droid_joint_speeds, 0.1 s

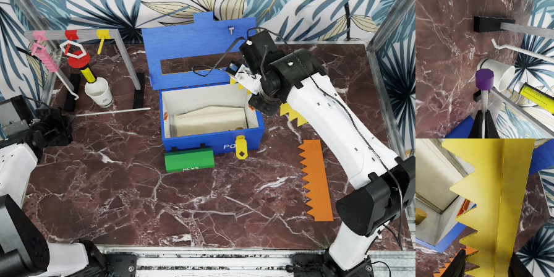R joints 29 109 109 -72 18 -29, 397 -141 218, 40 -11 -91, 74 -54 39, 49. L joints 23 87 53 -14 22 -78, 389 398 131, 70 -11 -70, 71 8 70, 5. Camera 3 1 867, 40 2 -92, 0 -100 -2

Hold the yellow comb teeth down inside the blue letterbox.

[0.46, 0.00, -0.17, 0.97, 0.13, -0.87, 0.93, 0.02, 0.01, 0.04, -0.06, -0.01, -0.02, 1.00]
